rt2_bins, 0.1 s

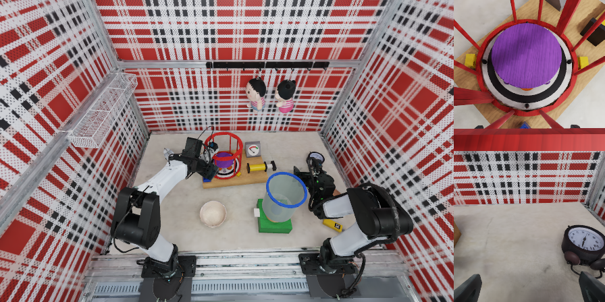R 381 -305 108, 98 -3 -22, -4 -100 0, 94. L 376 152 138, 48 -41 -78, -64 -77 1, 82. Camera -140 91 837, 66 -2 -75, -2 -100 1

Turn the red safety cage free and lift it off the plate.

0 128 128 128 128 128 128 0 129 127 126 128 128 128 36
